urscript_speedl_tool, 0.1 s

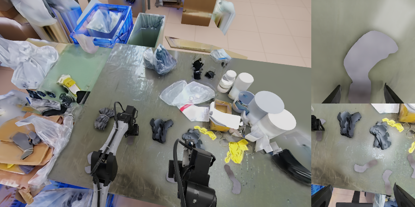R 117 653 126, 3 87 49, 100 -1 -5, 92. L -157 949 376, 2 100 8, 100 -2 1, 61. Camera 963, 0 84 54, 100 0 0

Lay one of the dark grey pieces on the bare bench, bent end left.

speedl(in_tool([0.000, 0.000, 0.000, 0.00, 0.00, 0.00]), a=5) # right
rq_move(0) # right
speedl(in_tool([0.006, 0.001, -0.003, 0.00, 0.00, 0.00]), a=5) # left
rq_move(89) # left
